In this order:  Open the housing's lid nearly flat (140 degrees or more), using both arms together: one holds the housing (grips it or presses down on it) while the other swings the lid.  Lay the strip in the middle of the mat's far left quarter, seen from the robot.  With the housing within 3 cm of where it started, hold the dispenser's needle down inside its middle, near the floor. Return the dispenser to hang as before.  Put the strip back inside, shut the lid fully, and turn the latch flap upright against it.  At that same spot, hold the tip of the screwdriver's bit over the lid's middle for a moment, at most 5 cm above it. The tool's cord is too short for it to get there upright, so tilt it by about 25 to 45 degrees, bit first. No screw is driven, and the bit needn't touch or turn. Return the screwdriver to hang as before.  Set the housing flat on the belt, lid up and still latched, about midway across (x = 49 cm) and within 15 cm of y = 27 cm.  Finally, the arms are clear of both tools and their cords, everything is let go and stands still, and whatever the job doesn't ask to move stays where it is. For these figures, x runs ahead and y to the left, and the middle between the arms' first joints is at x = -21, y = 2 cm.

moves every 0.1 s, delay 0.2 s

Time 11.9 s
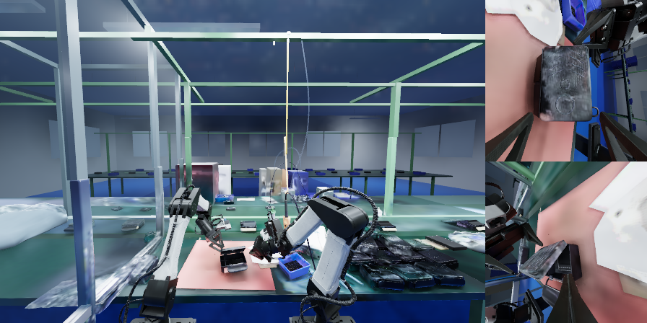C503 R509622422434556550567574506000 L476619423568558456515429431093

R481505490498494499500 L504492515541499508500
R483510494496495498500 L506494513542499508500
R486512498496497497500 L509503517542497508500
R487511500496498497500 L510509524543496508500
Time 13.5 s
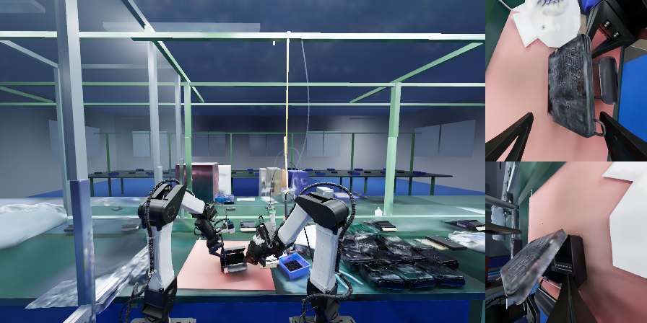C503 R502629419433563540571570507000 L478621422555583508521496402093

R501506496 L504497510505499498500
R501506496 L502498507504499499500
R501506496 L501499504
R502505496 L501499502
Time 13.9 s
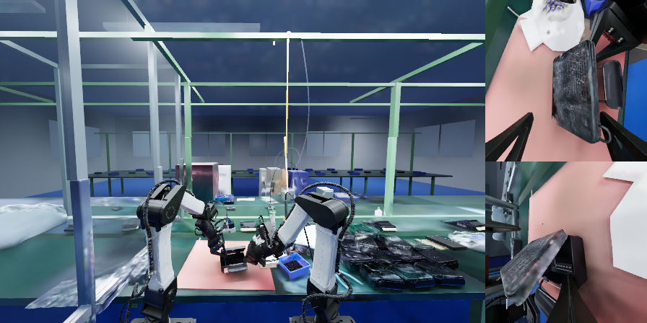C503 R502629419433563540570571507000 L479620425556582512522500402093

R502505497
R502505497
R502506497
R502505497
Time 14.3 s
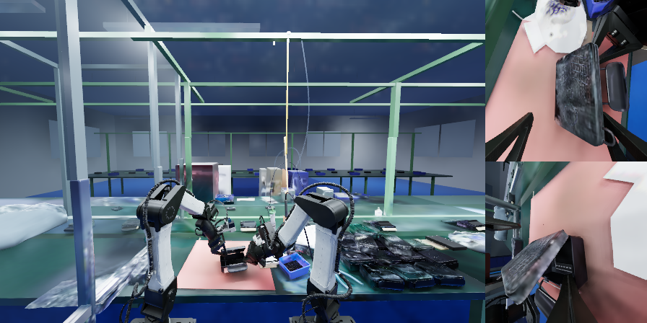C503 R502629419433562541570571508000 L479620425556582514522501403093

R502505497
R502505497
R502505497
R502505497
R502505497
R502505497 L498499502
R502505497 L497497505498500500500
R502505497 L496493512497501500500
R502505497 L495488518496501500500
R502505497 L493487528495501500500
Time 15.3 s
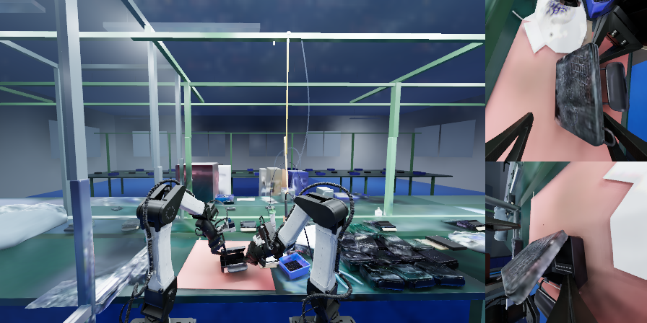C503 R502629419433561541570571508000 L479619426556582514522502403093

R502505497 L490491531493502500500
R502505497 L489497537494502499500
R502505497 L489503539495503499500
R502505497 L490513538496503498500
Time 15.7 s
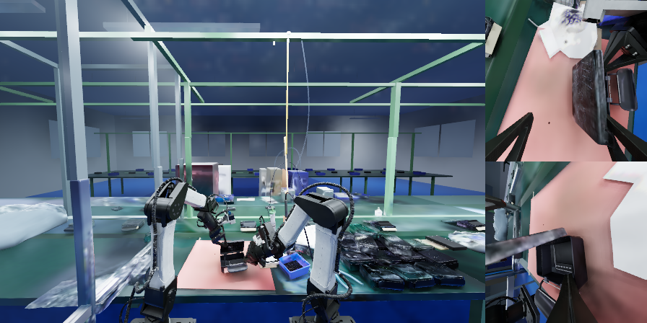C503 R502629419433561541570571508000 L477613439555582515524502403093

R502505497 L491520538497503498500
R502505497 L493524530498503498500
R502505497 L495526525498503498500
R502505497 L497524516498503498500
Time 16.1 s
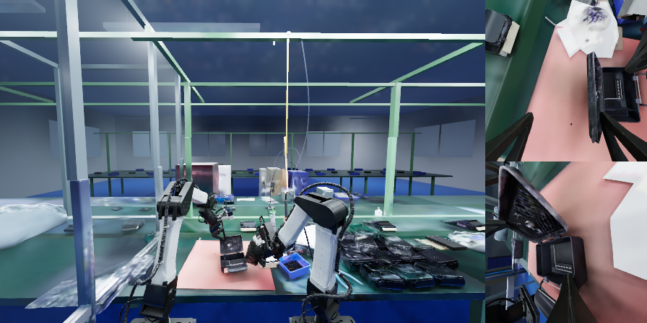C503 R502629419433561541570571508000 L474617451554583515524502403093

R502505497 L498521513499502497500
R502505497 L499515509499502497500
R502505497 L499511508500502497500
R502505497 L500509506499502497500
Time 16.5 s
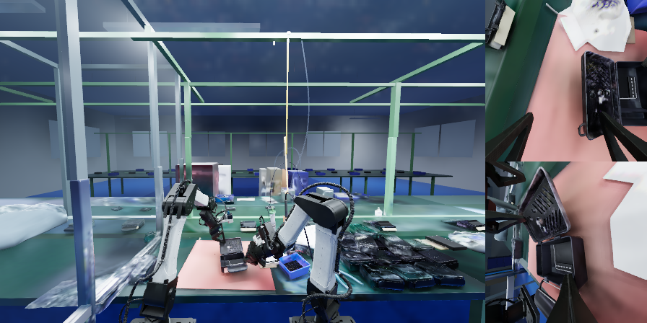C503 R502629419433561541570571508000 L474622453554583512523499403093

R502505497 L500509506499502497500
R499499498500499500500 L501497500497502497500
R495493498501498501500 L502485495495502498500
R494485501502498502500 L504481493493482503500
R492477503504498503500 L506482489490461509500
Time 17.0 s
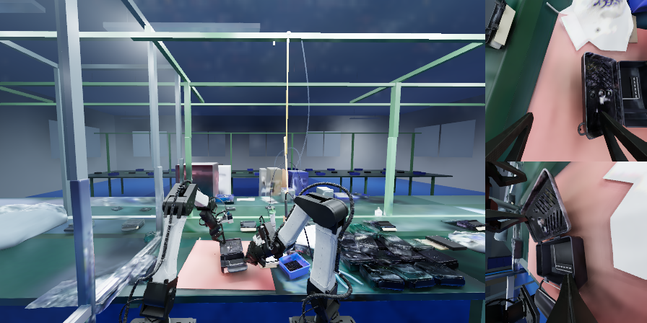C503 R502629419433561541570571508000 L474622454554583513523500403093

R499474505505500504500 L509489472483443513500
R506471506506502505500 L511493464481434516500
R512470508508504506500 L509500461478429517500
R517469509509506507500 L504506458476426518500
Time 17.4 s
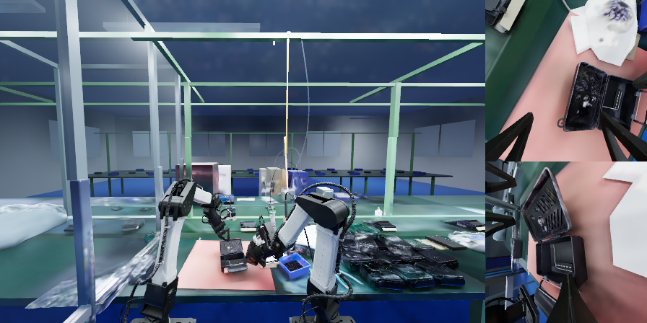C503 R502628418434562541571570507000 L479616445539590519557493418093

R521471499511505508500 L501508451473425519500
R521470489513503509500 L500503447473425521500
R526470488515506503500 L504503454476430519500
R529469495517510496500 L505513457477436518500
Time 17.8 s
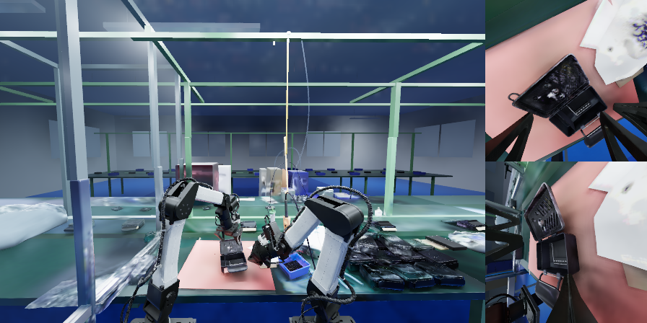C503 R510627415434560546570572506000 L488615431514598513595490470093

R541462514523521479500 L504526469484457512500
R553461525526530463500 L506530483494476506500
R551453531528534457500 L499525491498488505500
R547437539532535458500 L493524494498493505500
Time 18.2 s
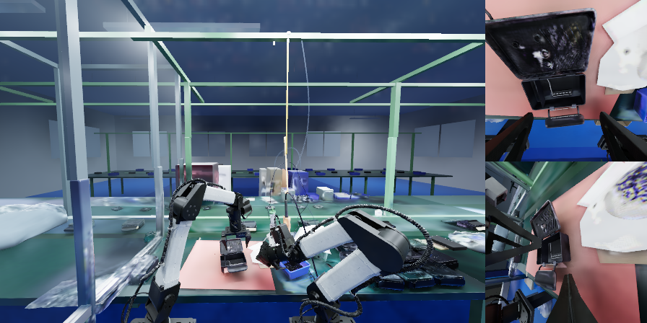C503 R520621413450559564580560507000 L494618421504600502599496515093

R543427539534534462500 L493515499499495505500
R541425536534534463500 L493511501499497504500
R535430530530530468500 L494509502499498504500
R528433526528527473500 L494509502499499504500
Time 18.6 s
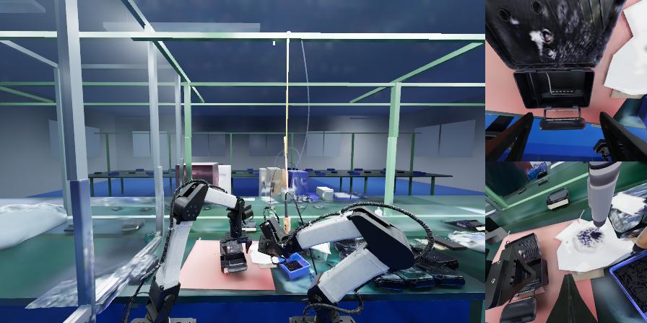C503 R529609422495550587597522493000 L494622419503600501598497520093

R517448520521518482500 L493509501499499505500
R507460516515510491500 L493509501499499505500
R500466512511505499500 L494509501499499504500
R497468510509503503500 L494508500499499504500
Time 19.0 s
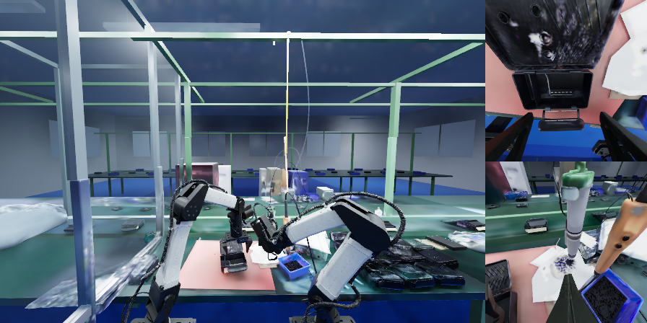C503 R536602427522533592597495478000 L494622419502600501598497521093

R497470509508502505500 L496507500499500503500
R496471508508502506500 L497504500
R496472508508502506500 L498501500
R496472508508502507500
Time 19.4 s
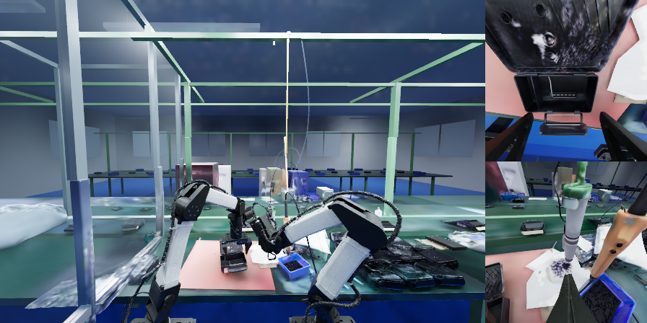C503 R536601427524531592597492478000 L493624419499600501598501521093

R497475507507502506500
R499483504505501505500
R500491501503500503500
R501495500
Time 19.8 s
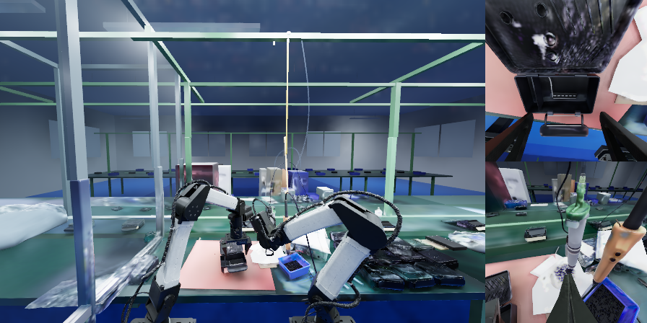C503 R534595429523527593597498476000 L493624419499600501598501521093

R501498500
hold
R502502500
R502502500
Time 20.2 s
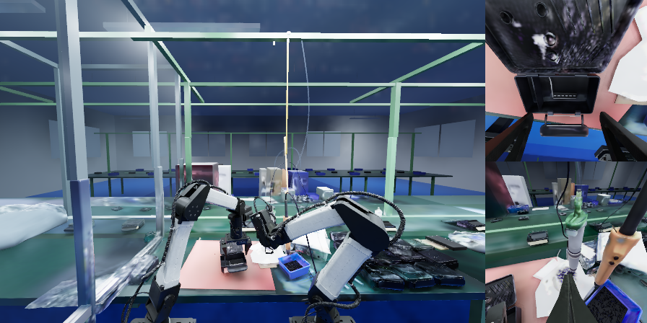C503 R534593429523525594597500477000 L493624419499600501598501521093

R501502500
R500503499
R500503499
R500503499
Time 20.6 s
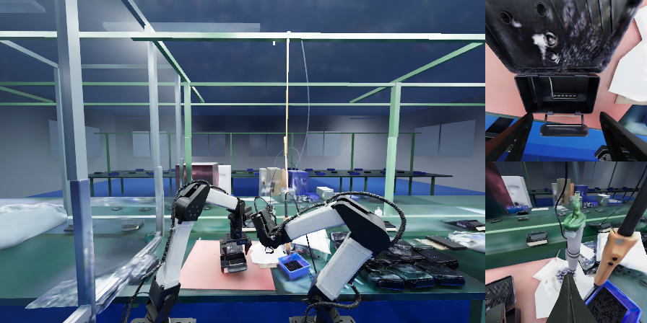C503 R535593429523525594597500476000 L493624419499600501598501521093

R500503499
R500503499
R500503499
R500503499
R500503499
R500503499
R500503499
R499503500
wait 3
R499501500499500500540 L500500499499500500474
R499501500499500500540 L500500499499500500474
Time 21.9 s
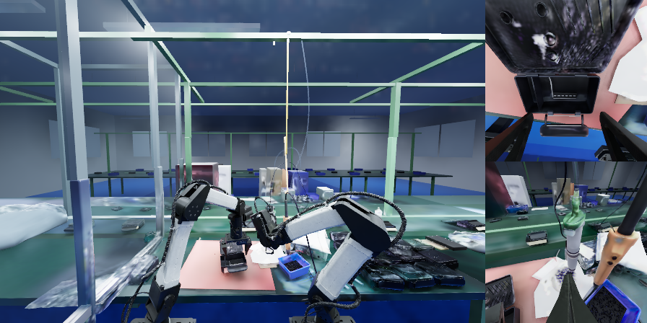C503 R535593429523525594597500476000 L493624419499600501598501521093

R499501500499500500535 L500500499499500500486
R499501500499500499511
R499501500499500499505
hold
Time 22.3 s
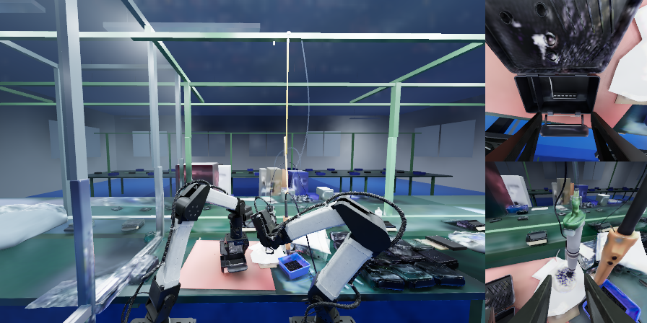C503 R535593429523525594597500476049 L493624419499600501598501521068

hold
hold
R501500506500499501500 L501506500501501499500
R503499511 L501512500501503499500
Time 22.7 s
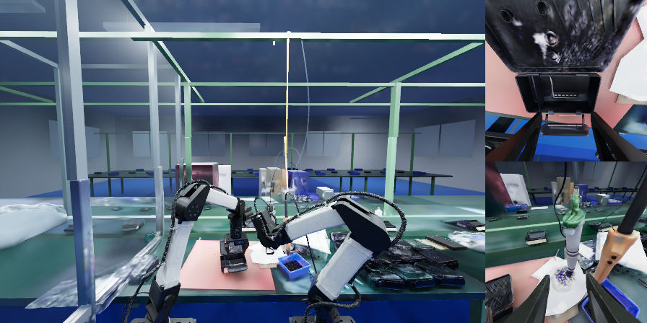C503 R535594429523526594597499476049 L492624419498600500598501521068

R507497520502498502500 L501520501501503498500
R508495526503496503500 L504524505503503497500
R508495527503496502500 L507524507504502496500
R506497525502496500500 L507522508504501497500
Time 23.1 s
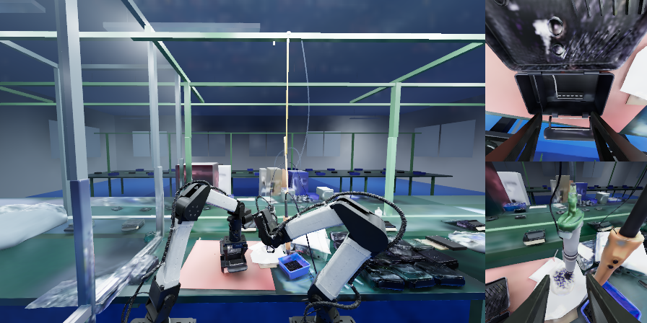C503 R538594434524527593597500475049 L490628417496600498598504518068

R503499522502496499500 L507517507503500497500
R502498522502497499500 L506512506502500497500
R501495520503498500500 L506508506502500497500
R501492519504498501500 L506506506502500498500
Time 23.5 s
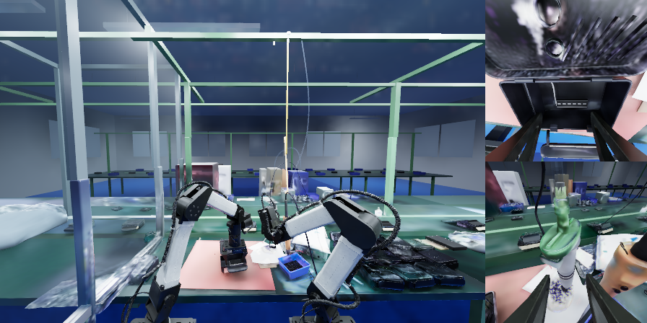C503 R542595440524528593597499475049 L490632416497600498598503518068

R499489515505498501500 L506506506502500498500
R498486512505498502500 L505506506502500498500
R496485509505498502500 L505506506502500498500
R496485508505499502500 L505505505
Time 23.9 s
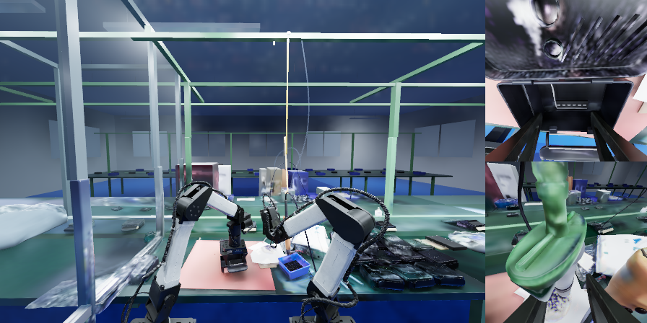C503 R543598443525530592597497475049 L491633417497600499598503517068

R497486507505499502500 L503503503
R498487506505499501500 L502502502
R498488506505499501500
R498489506504499501500
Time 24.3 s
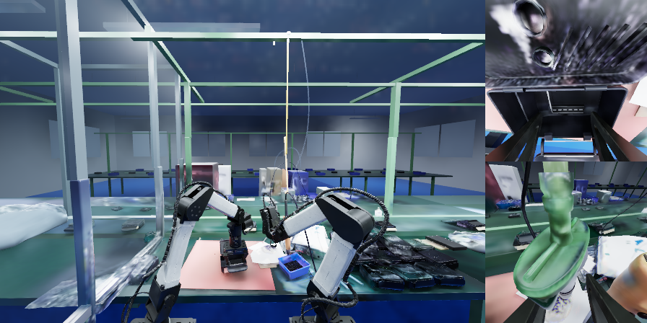C503 R543597444524529593597497476049 L492634418499600500598501517068

R498491504503500501500
R498495503
hold
hold
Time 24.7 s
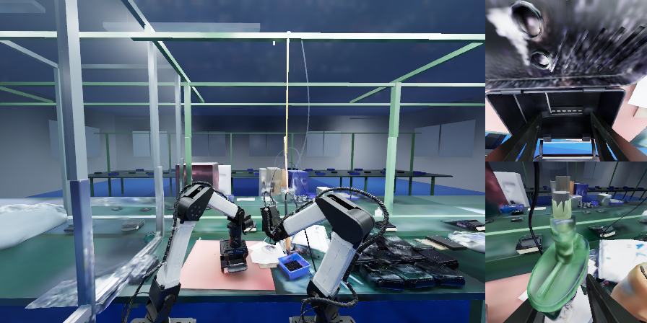C503 R542594445523526594597500476049 L492634418499600501598501517068

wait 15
L499502499
L499503499
L499506499
L500507500
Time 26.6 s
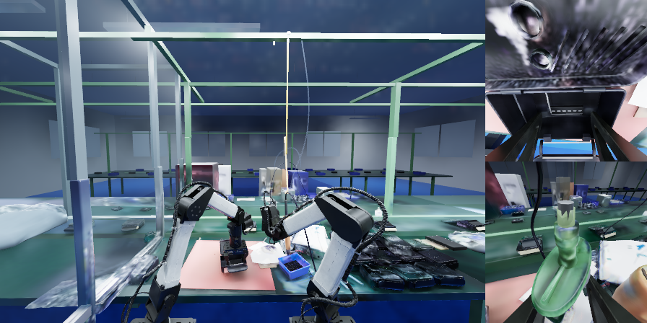C503 R542594445523526594597499476049 L492634418498600500598502517068

L502508502
L502508502
L502508502
L501507501
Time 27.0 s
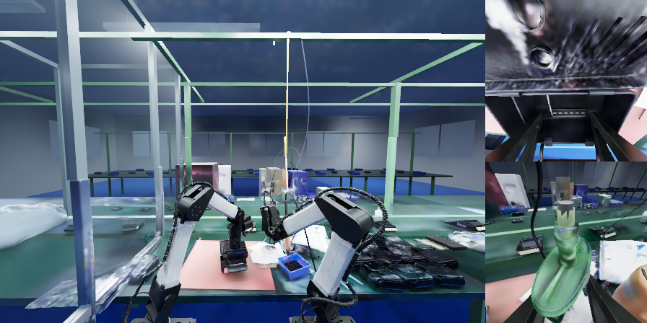C503 R542594445523526594597499476049 L491636418498600500598502517068

L500506500
L500505500
L500505500
L500504499
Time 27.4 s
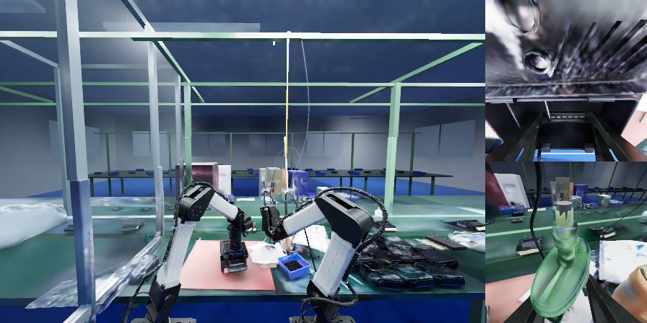C503 R542594445523526594597499476049 L492637418499600501598501518068

L500504500
L499503499
L499503499
L499503499
